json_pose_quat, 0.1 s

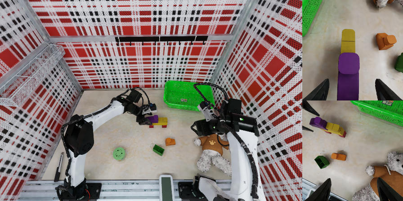R 246 -306 242, 46 30 -84, 31 -94 -17, 72. L 368 -61 118, -3 -70 -71, -100 1 3, 70. Camera -52 -69 805, 64 0 -77, -1 -100 -1
{"right": {"position": [0.246, -0.306, 0.242], "rotation": [0.124, -0.950, -0.130, -0.257], "gripper": 0.072}, "left": {"position": [0.368, -0.061, 0.118], "rotation": [0.280, 0.655, -0.653, 0.255], "gripper": 0.070}}

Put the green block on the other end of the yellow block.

{"right": {"position": [0.250, -0.306, 0.244], "rotation": [0.121, -0.945, -0.141, -0.268]}, "left": {"position": [0.368, -0.042, 0.183], "rotation": [0.270, 0.640, -0.660, 0.288], "gripper": 0.071}}
